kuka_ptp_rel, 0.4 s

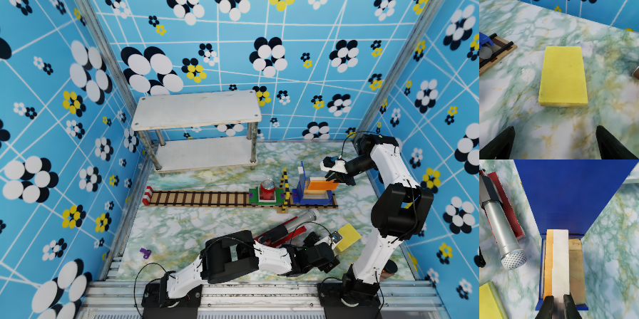R joints -12 113 103 -87 -38 -104, 364 -275 178, 4 63 -78, 100 -2 4, 10. L joints -80 130 79 17 -19 -11, 153 -263 43, 46 -72 -53, -85 -53 -1, 85. Camera -115 62 894, 64 1 -77, 0 -100 -1

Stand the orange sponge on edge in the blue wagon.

R: PTP_REL {A1 0.01, A2 0.05, A3 0.14, A4 -0.12, A5 -0.10, A6 -0.22}
R: GRIP(2.9)
L: PTP_REL {A1 -0.07, A2 0.09, A3 0.05, A4 0.21, A5 -0.19, A6 -0.09}
L: GRIP(85.0)
